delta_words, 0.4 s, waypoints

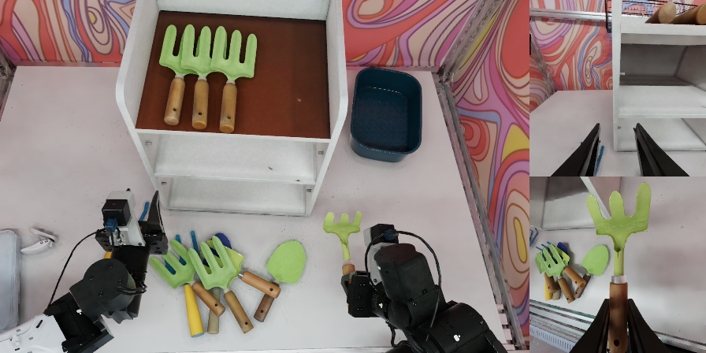R 193 745 178, -28 84 47, 96 29 5, 23. L -177 659 294, 4 5 100, 100 1 -4, 46. Camera 867, 4 89 46, 100 -5 0

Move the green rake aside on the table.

R right 30 down 20 away 20 tipnear 1 ccw 3 tipright 1 close 3 L right 1 up 1 tipaway 0 open 1
